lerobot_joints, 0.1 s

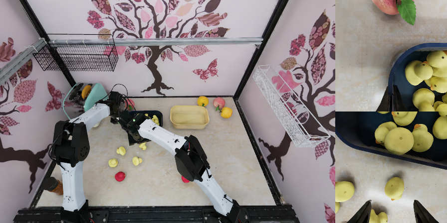R joints 52 136 126 -66 9 36, 346 89 85, 29 9 -95, 25 -97 -2, 64. L joints -11 127 102 -44 3 -12, 501 205 51, 34 -10 -93, 2 -99 12, 6. Camera -64 -53 796, 65 -1 -76, -2 -100 0
{"right_j1.pos": 51.7, "right_j2.pos": 135.9, "right_j3.pos": 126.2, "right_j4.pos": -65.8, "right_j5.pos": 9.4, "right_j6.pos": 36.3, "right_grip.pos": 68, "left_j1.pos": -10.6, "left_j2.pos": 127.1, "left_j3.pos": 102.0, "left_j4.pos": -44.3, "left_j5.pos": 2.8, "left_j6.pos": -12.3, "left_grip.pos": 6}

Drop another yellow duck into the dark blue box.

{"right_j1.pos": 52.5, "right_j2.pos": 135.4, "right_j3.pos": 125.6, "right_j4.pos": -68.1, "right_j5.pos": 10.5, "right_j6.pos": 41.1, "right_grip.pos": 68, "left_j1.pos": -10.6, "left_j2.pos": 127.1, "left_j3.pos": 102.0, "left_j4.pos": -44.3, "left_j5.pos": 2.8, "left_j6.pos": -12.3, "left_grip.pos": 0}
